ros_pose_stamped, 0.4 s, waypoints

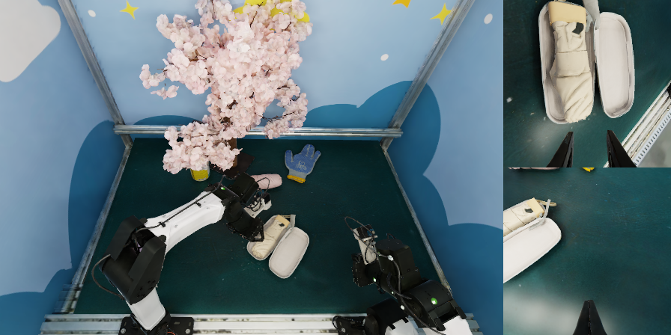R 163 -252 136, 65 17 -74, 26 -96 0, 0. L 241 25 107, -6 -48 -88, -59 -69 41, 31. Camera -122 67 891, 63 -3 -78, -1 -100 3
right_pose: {position: {x: 0.1633, y: -0.2523, z: 0.1362}, orientation: {x: -0.925, y: -0.125, z: -0.356, w: 0.046}}
right_gripper: {position: 0.0000}
left_pose: {position: {x: 0.2413, y: 0.0248, z: 0.1070}, orientation: {x: 0.918, y: -0.309, z: 0.051, w: 0.242}}
left_gripper: {position: 0.0307}

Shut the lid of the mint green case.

right_pose: {position: {x: 0.1632, y: -0.2524, z: 0.1359}, orientation: {x: -0.925, y: -0.124, z: -0.356, w: 0.047}}
left_pose: {position: {x: 0.2021, y: -0.1044, z: 0.0636}, orientation: {x: 0.931, y: -0.330, z: 0.146, w: 0.051}}
left_gripper: {position: 0.0299}
